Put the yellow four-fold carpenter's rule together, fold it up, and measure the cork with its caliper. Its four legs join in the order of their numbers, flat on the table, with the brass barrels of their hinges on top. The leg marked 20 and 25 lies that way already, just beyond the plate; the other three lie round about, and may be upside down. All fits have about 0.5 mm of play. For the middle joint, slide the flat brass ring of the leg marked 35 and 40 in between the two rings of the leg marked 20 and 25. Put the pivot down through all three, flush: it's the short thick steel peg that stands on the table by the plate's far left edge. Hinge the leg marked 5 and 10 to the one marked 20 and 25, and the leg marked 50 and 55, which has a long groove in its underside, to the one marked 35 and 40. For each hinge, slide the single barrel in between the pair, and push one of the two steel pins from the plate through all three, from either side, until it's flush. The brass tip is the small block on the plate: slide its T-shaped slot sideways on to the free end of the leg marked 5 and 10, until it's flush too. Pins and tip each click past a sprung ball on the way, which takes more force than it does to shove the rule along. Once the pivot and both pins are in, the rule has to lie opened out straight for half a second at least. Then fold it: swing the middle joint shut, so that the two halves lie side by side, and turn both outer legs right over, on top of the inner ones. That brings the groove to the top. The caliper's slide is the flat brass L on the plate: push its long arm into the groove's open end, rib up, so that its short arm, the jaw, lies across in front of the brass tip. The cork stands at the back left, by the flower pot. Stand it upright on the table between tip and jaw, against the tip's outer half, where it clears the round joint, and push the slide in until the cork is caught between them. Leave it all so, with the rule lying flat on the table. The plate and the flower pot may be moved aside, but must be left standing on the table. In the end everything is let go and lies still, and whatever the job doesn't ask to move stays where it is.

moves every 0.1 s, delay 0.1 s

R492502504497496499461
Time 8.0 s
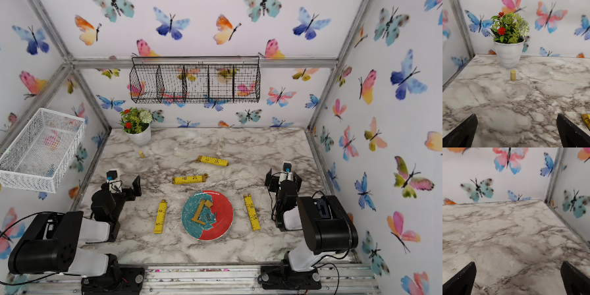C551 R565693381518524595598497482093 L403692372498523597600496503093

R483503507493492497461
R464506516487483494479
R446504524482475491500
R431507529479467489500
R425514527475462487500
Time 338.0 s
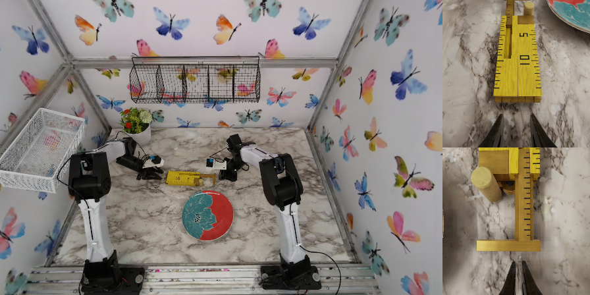C551 R498717386451587499505503600007 L432714387573569497495501400031

R494502502 L506515499
R496501502 L505514499
R498500501 L505513500
R498500501 L504513499
R498500501 L504513498497500500500
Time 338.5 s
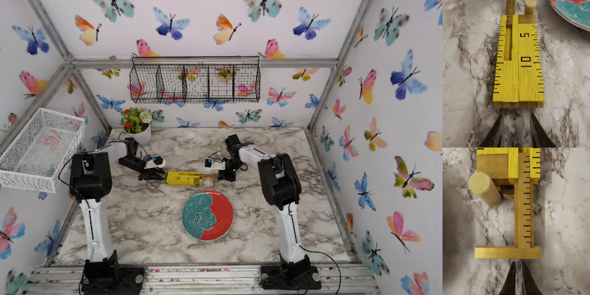C551 R497717386451587499505503600007 L434715387573569497495501400031

R498500501 L503512498497500500500
R498500501 L502512498497500500500
L502512498497500500500
L501512498497500500500
L501510498497500500500
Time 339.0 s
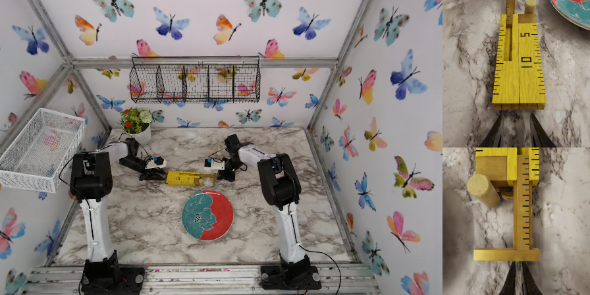C551 R496717386451587500505503600007 L434717387573569497495500400031

L501505499
hold
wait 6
R497500500
R493499500
R490499500
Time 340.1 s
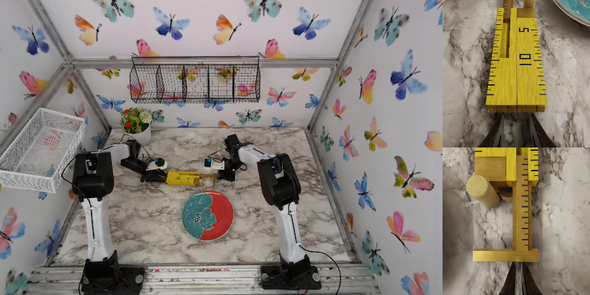C551 R496717387451587500505503600007 L435718387573569495495498400031

R490499500
R491500499
R489499498
R486498498
R485497498
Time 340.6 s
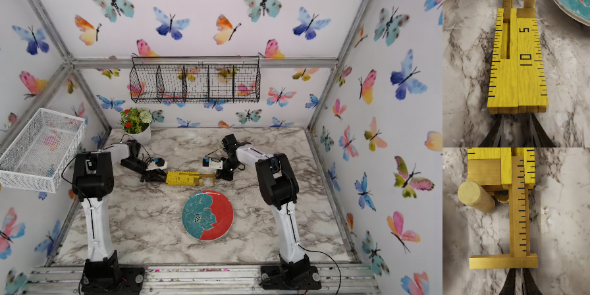C551 R495718387454589501507503600007 L435718387572569495495498400031

R486496497
R486496496500498503500
R487495496500498503500
R487495496500498504500
R487495496500497504500
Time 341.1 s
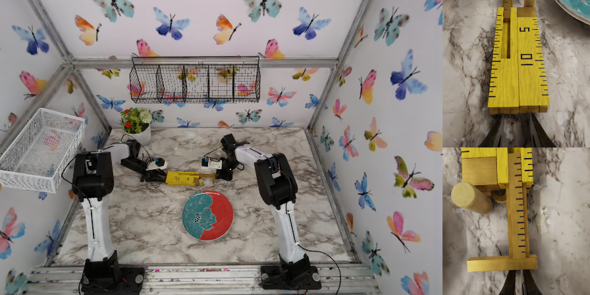C551 R494718388455589501508503600007 L434718387572569495495498400031

R487495496500497504500
R489495497500497504500
R494497499500499503500
R502499502
R507501503
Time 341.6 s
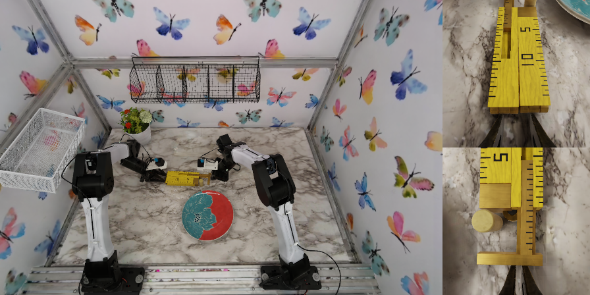C551 R489716386451587499504503600007 L434718387572569495495498400031

R508502503
R507502502
R507502501
R507503501
R505503500
R504502499
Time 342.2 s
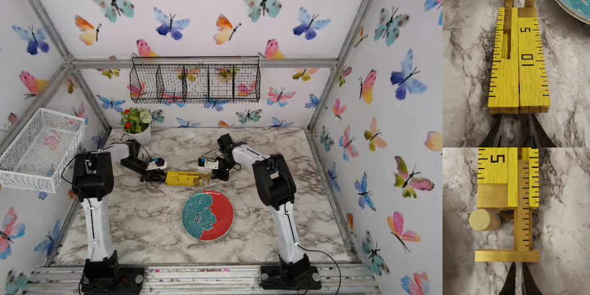C551 R490716387451587500505503600007 L434718387572569495495499400031

R502502498
R502502498
R500502498 L501500499
R498502498 L502500499
R495502498 L503500499
R494502499 L504500499
R493502500 L503500499
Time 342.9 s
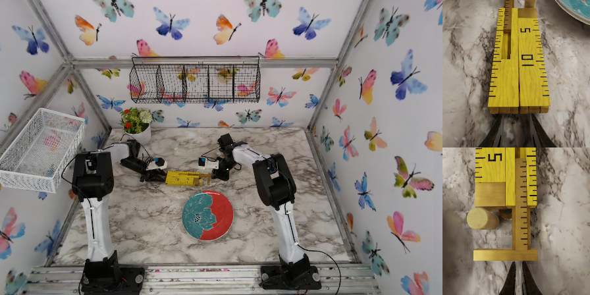C551 R490716387451587500506503600007 L434718387572569495495498400031

R490501500 L503500499
R488501501 L503500499
R488499502 L503500499
R490498502 L503500499
R491497501 L503500499
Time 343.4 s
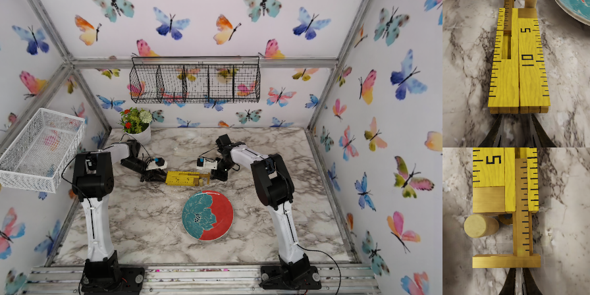C551 R488717387452588500507504600007 L435718387572569495495498400031

R492497501 L502500499
R493498501
R493498501
R494498500
R496499500
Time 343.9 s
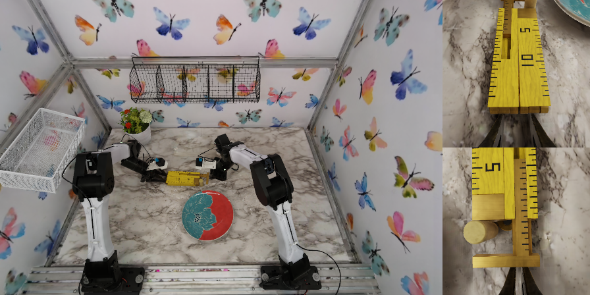C551 R486717387452588500506503600007 L435719387573569495495498400031

hold
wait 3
R499500501
R497500501
R495500501
R493500500
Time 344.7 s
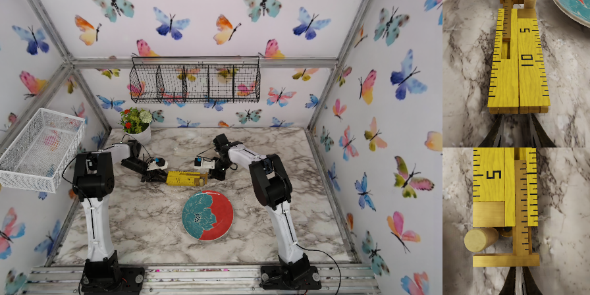C551 R486717387452588500506503600007 L435719387573568495495498400031

R494499499
R496499499
R498499499
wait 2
R498499500
R497499500
R497499500
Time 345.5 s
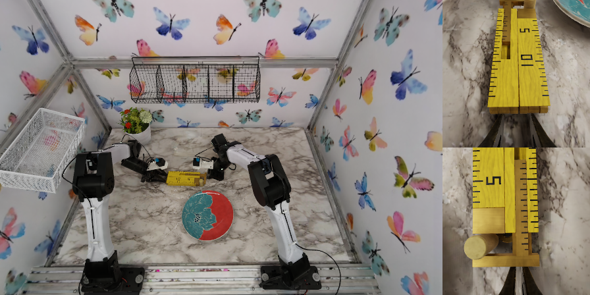C551 R484717387452588500506503600007 L435718387573569495495498400031

R498500500
R498500500
R498500500
R498500500
R498500500
R498500500
R498499500
R498499500
R498499500
R498499500
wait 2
R500499500
R502499500
R507499499 L498500501
R512499499 L496499501
R518494498 L492497501
R523488498 L487494502500500502500
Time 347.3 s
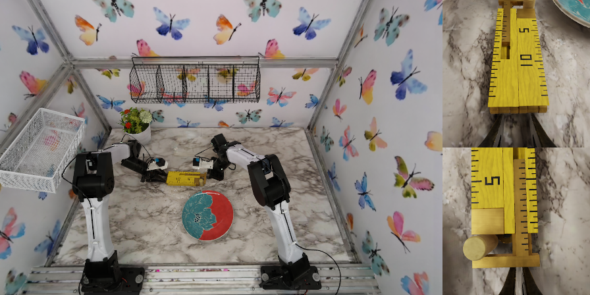C551 R484717387452588500505503600007 L435718386572569495495497400031

R528474497 L485485503501500509540
R534459499 L481477504502500515540
R536447498501500500540 L480470504503500523521
R535443496501500500540 L480466504503500528500
R528450496501499500540 L482474502501499526500
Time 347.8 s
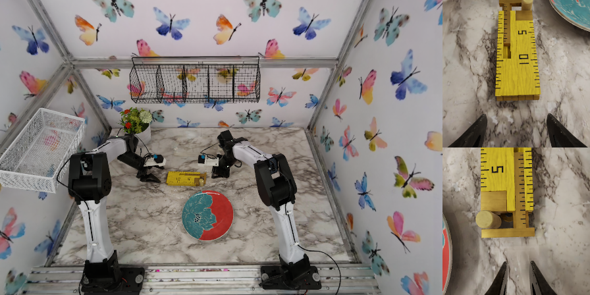C551 R492708388452588500506503600045 L431708388561579497494501400070

R524460494500499500525 L486484499499499522500
R519473493499499500516 L487498497497498515500
R515482493 L487506499496497510500
R513484495 L489506501498498506500
R512484497 L491505503499498505500
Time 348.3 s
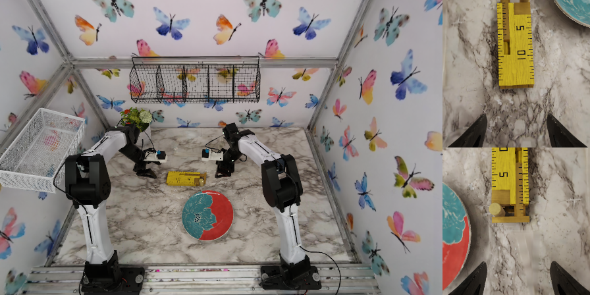C551 R495702387452588498504505600070 L429703386548588496493499400070

R511484499 L492504504500498504500
R511484500 L493504505500499503500
R510485500 L495504505
R506489500 L497504504
R503496499 L498506501
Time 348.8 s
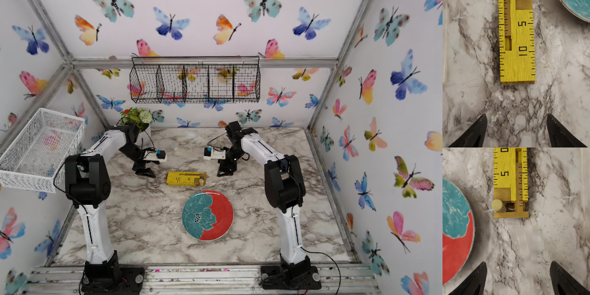C551 R498697387451587500505502600070 L428702388545589497494500400070

R500502498 L499507499
R500504499 L499507499
R499504499 L499506499
R500504499 L500505499
R500504499 L500503500
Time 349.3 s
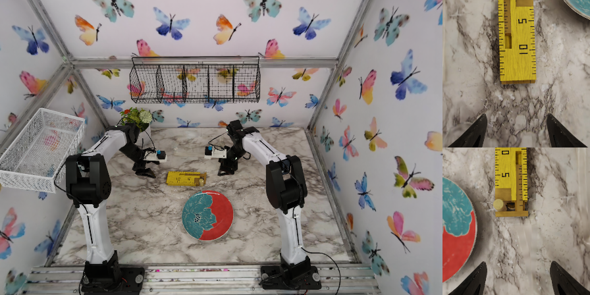C551 R498697387451587500505503600070 L428704387545589496494499400070

R500504499
R500504499
R500503499
R500504499
R500503499
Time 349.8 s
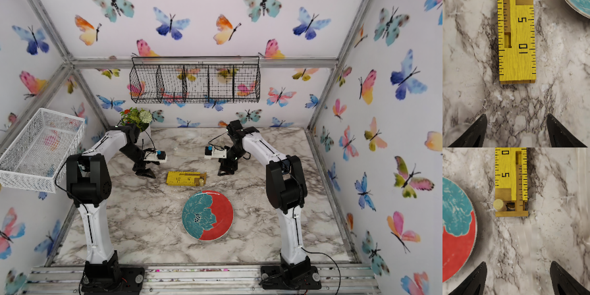C551 R498697387451587500505503600070 L428704387545589496494498400070

R500503499
R500503499
R500503499
R500503499
R500503499
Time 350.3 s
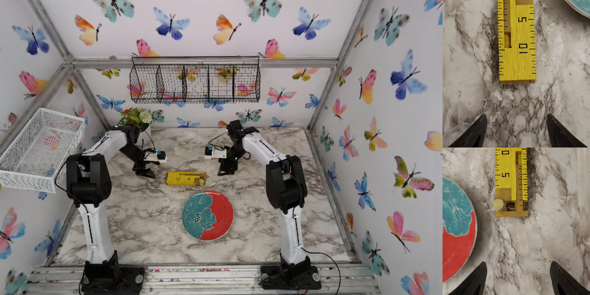C551 R498697387451587500505503600070 L428704387545589496494498400070

R501503500
R500502500
R500502500
R500502500
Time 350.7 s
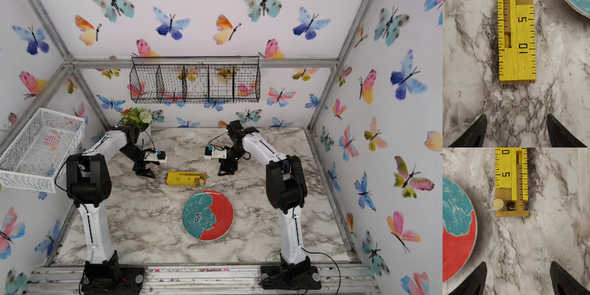C551 R498697386451587500505503600070 L428704387545589496494498400070

R500502500
done
